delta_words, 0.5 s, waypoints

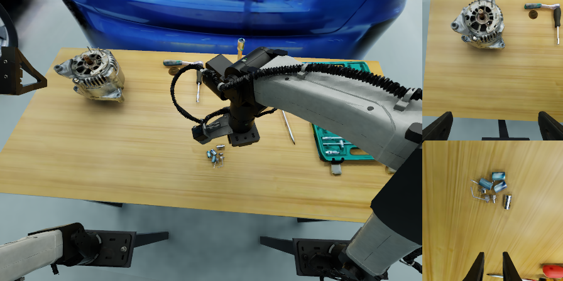R 63 482 221, 1 100 -2, -20 2 98, 22. L -351 260 235, 1 89 46, 100 1 -4, 94. Camera 575, -1 91 41, 100 2 0

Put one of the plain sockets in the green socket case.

R left 68 down 14 near 5 ccw 2 close 1 L right 0
